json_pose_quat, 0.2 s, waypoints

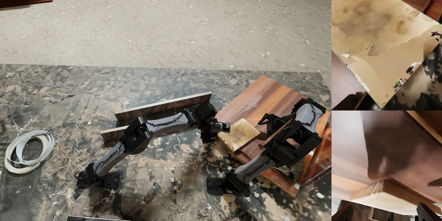R 249 -483 110, 8 37 -92, -98 22 0, 82. L 230 -270 66, -15 -71 -69, -98 19 1, 82. Camera -116 -23 897, 51 2 -86, 4 -100 0
{"right": {"position": [0.249, -0.483, 0.110], "rotation": [0.153, -0.614, 0.765, 0.122], "gripper": 0.082}, "left": {"position": [0.230, -0.270, 0.066], "rotation": [0.306, 0.586, -0.710, 0.245], "gripper": 0.082}}

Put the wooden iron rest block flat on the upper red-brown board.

{"right": {"position": [0.244, -0.485, 0.111], "rotation": [0.148, -0.612, 0.767, 0.122]}, "left": {"position": [0.226, -0.269, 0.087], "rotation": [0.317, 0.581, -0.706, 0.253]}}
